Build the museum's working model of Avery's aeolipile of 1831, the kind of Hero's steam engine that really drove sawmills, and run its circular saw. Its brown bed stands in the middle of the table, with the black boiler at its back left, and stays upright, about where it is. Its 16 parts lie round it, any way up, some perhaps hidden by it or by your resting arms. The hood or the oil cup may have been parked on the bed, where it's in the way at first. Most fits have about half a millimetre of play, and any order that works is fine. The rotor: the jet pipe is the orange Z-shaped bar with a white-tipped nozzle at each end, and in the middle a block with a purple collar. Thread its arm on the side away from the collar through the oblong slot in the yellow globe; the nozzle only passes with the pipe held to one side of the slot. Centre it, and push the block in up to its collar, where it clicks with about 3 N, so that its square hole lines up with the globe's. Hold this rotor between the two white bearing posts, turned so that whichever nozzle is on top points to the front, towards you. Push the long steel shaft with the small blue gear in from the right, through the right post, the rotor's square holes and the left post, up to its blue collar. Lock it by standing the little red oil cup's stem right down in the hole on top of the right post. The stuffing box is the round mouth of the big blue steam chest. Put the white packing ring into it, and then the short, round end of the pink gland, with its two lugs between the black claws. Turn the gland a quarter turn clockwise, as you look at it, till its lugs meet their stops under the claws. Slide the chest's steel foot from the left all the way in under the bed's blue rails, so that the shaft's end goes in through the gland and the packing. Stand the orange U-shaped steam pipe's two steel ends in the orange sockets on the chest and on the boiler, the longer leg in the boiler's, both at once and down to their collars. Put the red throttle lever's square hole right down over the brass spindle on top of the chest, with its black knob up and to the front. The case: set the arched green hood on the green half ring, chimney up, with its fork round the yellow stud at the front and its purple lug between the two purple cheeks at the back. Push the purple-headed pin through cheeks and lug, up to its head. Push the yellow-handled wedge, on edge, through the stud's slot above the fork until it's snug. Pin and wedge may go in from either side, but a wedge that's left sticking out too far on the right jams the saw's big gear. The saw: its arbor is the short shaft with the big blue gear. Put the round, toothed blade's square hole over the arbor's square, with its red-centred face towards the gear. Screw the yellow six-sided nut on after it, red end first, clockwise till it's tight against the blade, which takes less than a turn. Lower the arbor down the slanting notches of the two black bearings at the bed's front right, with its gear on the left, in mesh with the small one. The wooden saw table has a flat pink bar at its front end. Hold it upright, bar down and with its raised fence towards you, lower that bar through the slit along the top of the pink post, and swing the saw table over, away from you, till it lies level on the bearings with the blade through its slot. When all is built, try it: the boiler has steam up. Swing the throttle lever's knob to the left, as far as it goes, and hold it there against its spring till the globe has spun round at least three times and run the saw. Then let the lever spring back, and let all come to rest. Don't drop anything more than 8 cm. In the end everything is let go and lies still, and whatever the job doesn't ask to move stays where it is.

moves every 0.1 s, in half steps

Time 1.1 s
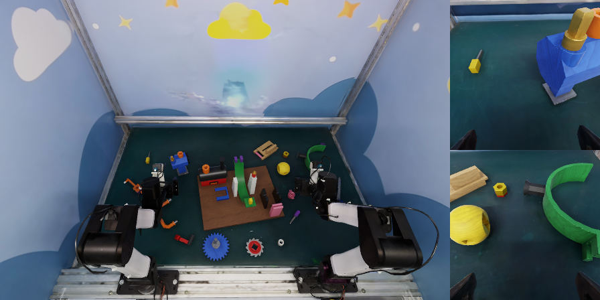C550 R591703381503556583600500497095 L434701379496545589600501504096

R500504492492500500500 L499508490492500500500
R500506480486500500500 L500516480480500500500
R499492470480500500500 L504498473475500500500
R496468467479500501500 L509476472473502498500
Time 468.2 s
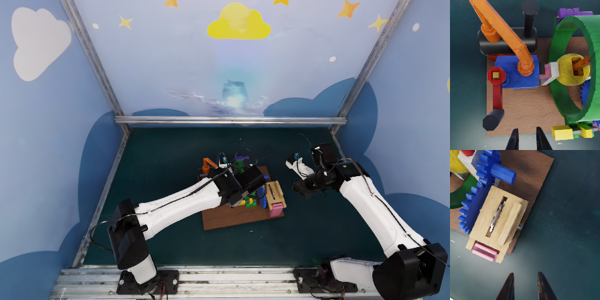C550 R566676355475591534581500559022 L501670348493583556599497516021

L493450453499492507518
L493456459499494507511
L486472469497494508511
L480484474497496511505
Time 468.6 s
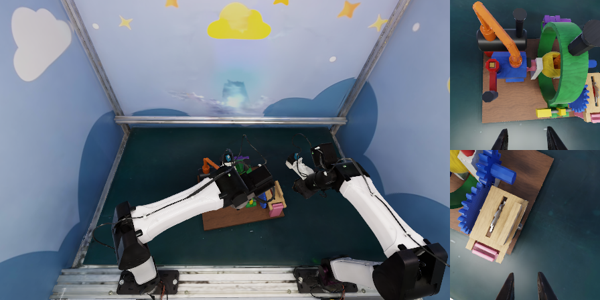C550 R566676355475591534581500559022 L505661344497582557598492517038

L476498481497496514500
L476504487497496514500
L476508490497496514500
L477508491497498514500
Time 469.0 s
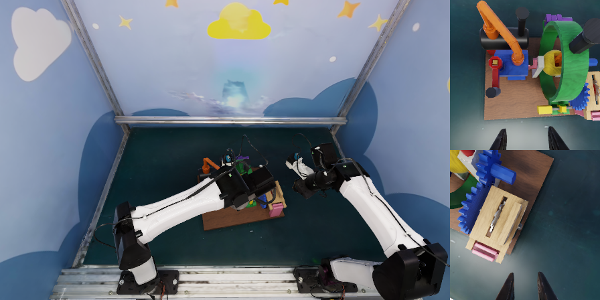C550 R566676355475591534581500559022 L504661343495582556598494518039

L479506493499498513500
L479504493499498513500
L483504494499498510500
L487504496499498507500
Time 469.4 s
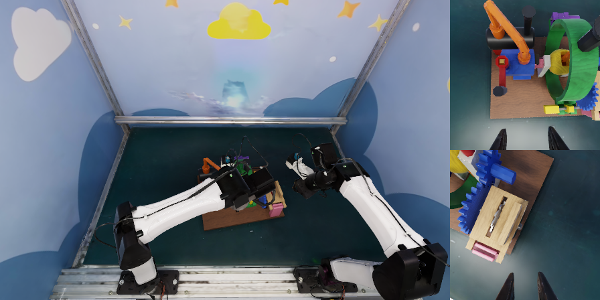C550 R566676355475591534581500559022 L502661342491582556598498518039

L494502497
hold
hold
hold
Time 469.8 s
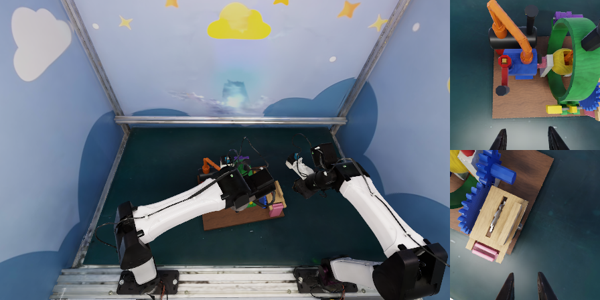C550 R566676355475591534581500559022 L502661342490582556598499519039

hold
hold
hold
hold
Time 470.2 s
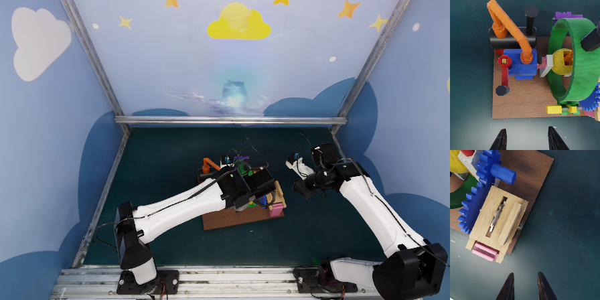C550 R566676355475591534581500559022 L502661342490582556598499519039

hold
hold
hold
hold
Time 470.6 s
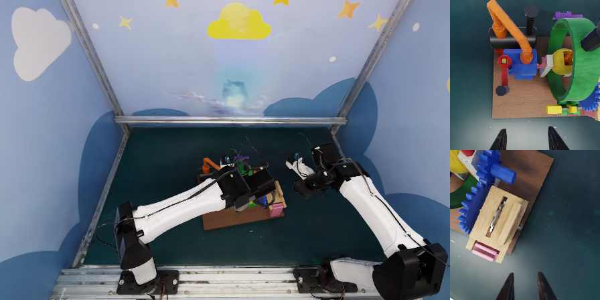C550 R566676355475591534581500559022 L502661342490582556598499519039

hold
hold
hold
hold
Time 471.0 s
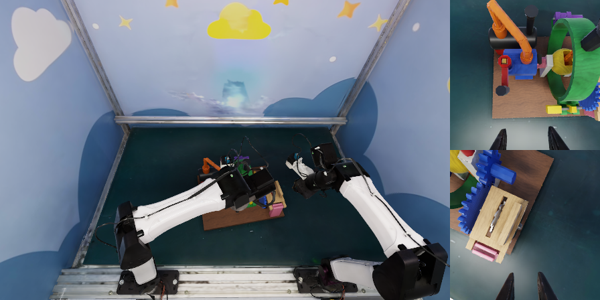C550 R566676355475591534581500559022 L502661342490582556598499519039

done
